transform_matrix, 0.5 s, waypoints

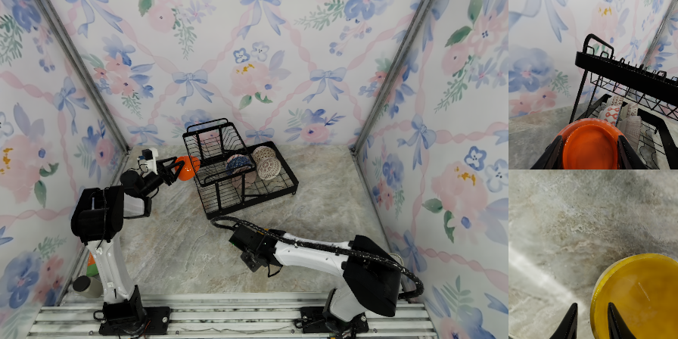R 191 -61 63, 35 12 -93, 66 -73 16, 28. L 507 239 178, 73 -67 11, -67 -68 30, 49. Camera -125 -42 895, 64 -2 -77, -1 -100 2
right matrix: 0.665 0.660 0.350 0.191 0.668 -0.735 0.118 -0.061 0.335 0.155 -0.929 0.063; gripper: 0.028
left matrix: 0.125 -0.671 0.731 0.507 0.292 -0.679 -0.673 0.239 0.948 0.298 0.112 0.178; gripper: 0.049

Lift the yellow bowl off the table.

right matrix: 0.666 0.666 0.338 0.190 0.675 -0.730 0.108 -0.061 0.318 0.156 -0.935 0.056; gripper: 0.019
left matrix: 0.130 -0.671 0.730 0.507 0.297 -0.676 -0.674 0.239 0.946 0.304 0.111 0.177; gripper: 0.005
